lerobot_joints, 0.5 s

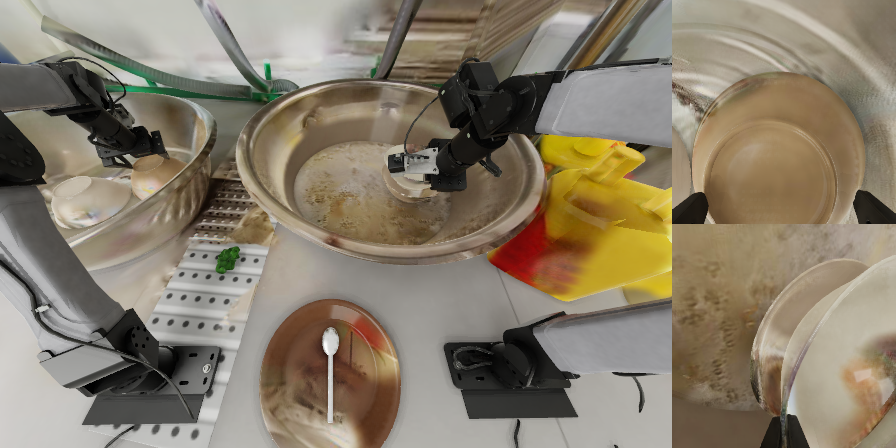R joints 17 86 67 -43 8 -73, 353 -224 133, 46 0 -89, 89 -5 46, 4. L joints 24 127 109 -45 0 -2, 493 530 90, 40 20 -89, 43 -90 0, 92. Camera -17 -2 462, 60 -1 -80, -1 -100 1
{"right_j1.pos": 16.7, "right_j2.pos": 86.3, "right_j3.pos": 66.7, "right_j4.pos": -43.4, "right_j5.pos": 8.0, "right_j6.pos": -72.6, "right_grip.pos": 5, "left_j1.pos": 23.8, "left_j2.pos": 126.9, "left_j3.pos": 109.1, "left_j4.pos": -45.0, "left_j5.pos": -0.3, "left_j6.pos": -2.2, "left_grip.pos": 100}

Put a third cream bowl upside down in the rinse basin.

{"right_j1.pos": 22.6, "right_j2.pos": 87.7, "right_j3.pos": 75.3, "right_j4.pos": -21.5, "right_j5.pos": -14.2, "right_j6.pos": -41.8, "right_grip.pos": 0, "left_j1.pos": 15.6, "left_j2.pos": 101.5, "left_j3.pos": 94.6, "left_j4.pos": -40.6, "left_j5.pos": 8.3, "left_j6.pos": -24.0, "left_grip.pos": 100}
